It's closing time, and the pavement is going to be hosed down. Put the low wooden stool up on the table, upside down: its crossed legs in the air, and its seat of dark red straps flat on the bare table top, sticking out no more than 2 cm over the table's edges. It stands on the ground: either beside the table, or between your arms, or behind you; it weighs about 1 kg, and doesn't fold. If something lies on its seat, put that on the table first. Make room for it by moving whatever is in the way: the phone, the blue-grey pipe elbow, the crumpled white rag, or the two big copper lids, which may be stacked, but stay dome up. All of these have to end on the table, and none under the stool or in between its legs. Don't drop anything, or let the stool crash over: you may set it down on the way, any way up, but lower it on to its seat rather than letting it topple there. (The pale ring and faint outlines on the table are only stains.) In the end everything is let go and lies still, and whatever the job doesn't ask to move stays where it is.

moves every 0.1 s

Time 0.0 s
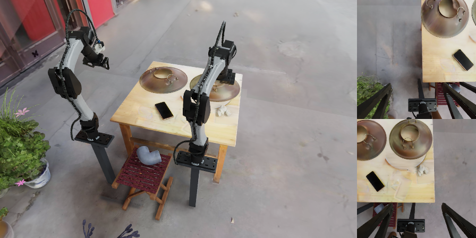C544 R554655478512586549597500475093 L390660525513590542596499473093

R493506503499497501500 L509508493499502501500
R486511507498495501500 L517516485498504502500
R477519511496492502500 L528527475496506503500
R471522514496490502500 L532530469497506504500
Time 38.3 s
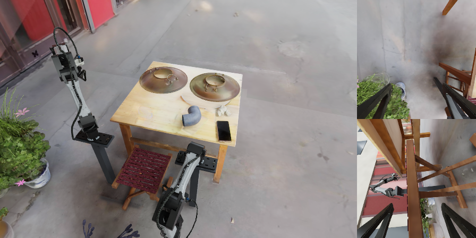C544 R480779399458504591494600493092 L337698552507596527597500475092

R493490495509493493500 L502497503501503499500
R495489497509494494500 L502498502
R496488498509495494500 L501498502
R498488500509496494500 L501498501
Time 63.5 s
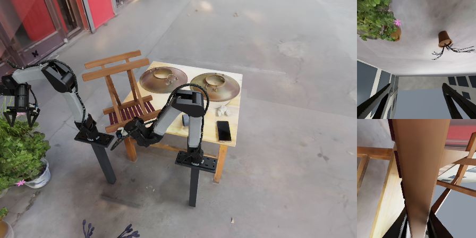C544 R444700458469521593486402517031 L310687431497572430600500495092

R525500526511530511490
R526495523512529511490
R528494521512528510490
R533494518511527507490
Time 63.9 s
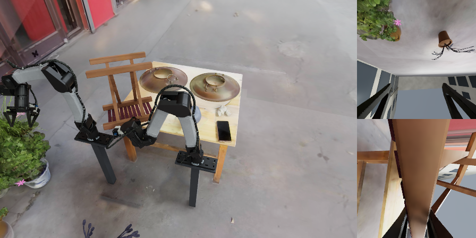C544 R439704463474517595496401517031 L310687431497572430600500495092

R536495516510527504490
R536497514510526502490
R535499513509525501490
R536501512509524499490
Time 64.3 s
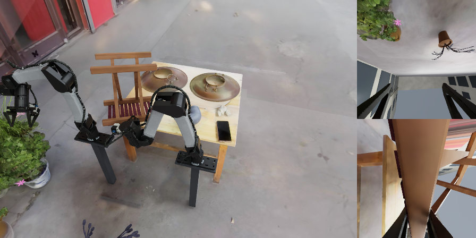C544 R438704466479514597504401515031 L310687431497572430600500495092

R536502511508523497490
R536503511508522496490
R536503509507522495490
R537502507507521494490
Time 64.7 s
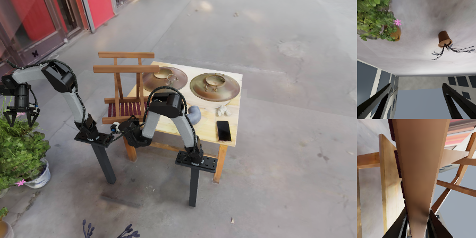C544 R437705468482512598509401514031 L310687431497572430600500495092

R537501505506520493490
R538501505506519492490
R538502504506519491490
R539502504506519490490
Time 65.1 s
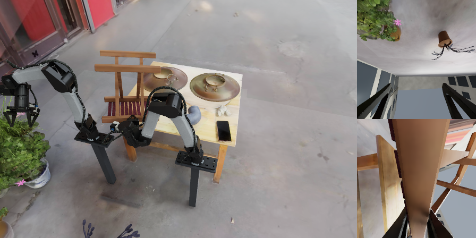C544 R437705468482512598511402514031 L310687431497572430600500495092

R539503504506518490490
R538503504505518490490
R535502503505516491490
R531502501504515492490
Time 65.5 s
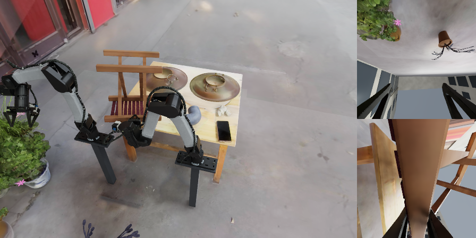C544 R441705469489510599509401511031 L310687431497572430600500495092

R526501500504512493490
R520499500503510495490
R515498500503508497490
R510498500502506498490
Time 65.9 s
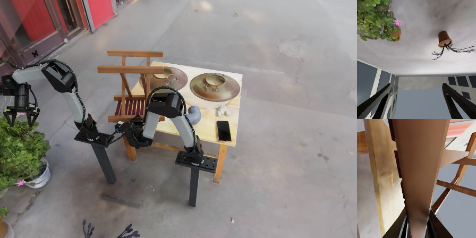C544 R445706469495509599505401509031 L310687431497572430600500495092

R508498500502505499490
R505499500501503499490
R503500500
hold
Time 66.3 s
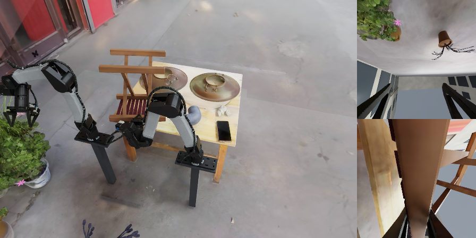C544 R446705469499507600505400507031 L310687431497572430600500495092

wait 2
R504507501
R507514501500502499490
R511523503
R514529504500503499490
R514529505500503500490
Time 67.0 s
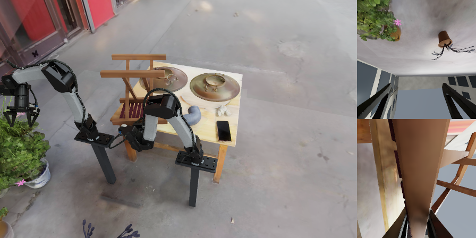C544 R449712469500508600501400508031 L310687431497572430600500495092

R511525505501503502490
R506520503501502505490
R503516501501501506490
R502513501501501506490
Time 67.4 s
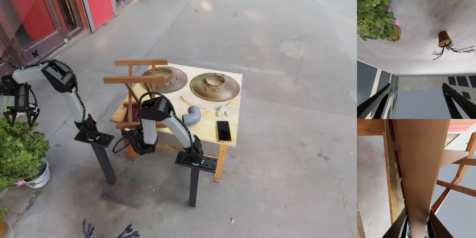C544 R452721471502508600499400508031 L310687431497572430600500495092

R502513500501501505490
R502515500501501504490
R501517500500500503490
R499519500
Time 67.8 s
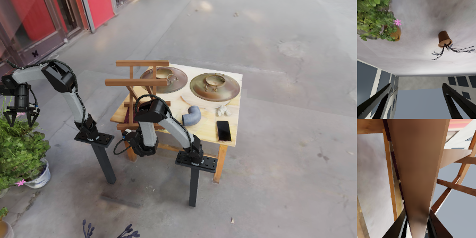C544 R453723471505506600501400506031 L310687431497572430600500495092

R498520500499498502490
R497520500498497501490
R497520500498496501490
R496517500497495501490
